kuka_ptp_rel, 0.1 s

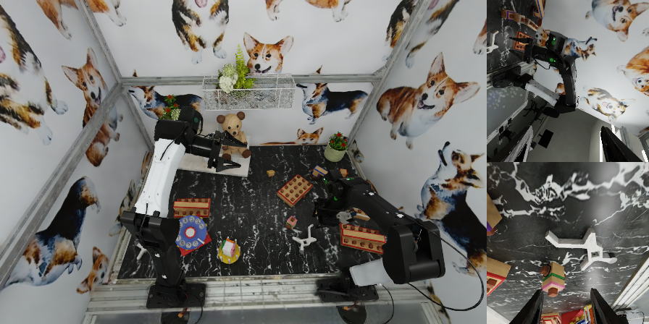R joints 6 83 57 -64 -17 101, 227 -230 97, -3 28 -96, -100 7 5, 48. L joints -12 106 129 -90 75 -45, 300 70 419, -10 -96 -26, 33 -28 90, 67. Camera -130 71 884, 65 -2 -76, -3 -100 0

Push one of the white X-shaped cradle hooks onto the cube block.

R: PTP_REL {A1 2.16, A2 -1.72, A3 -2.95, A4 1.25, A5 0.18, A6 0.15}
R: GRIP(47.8)
L: GRIP(67.6)
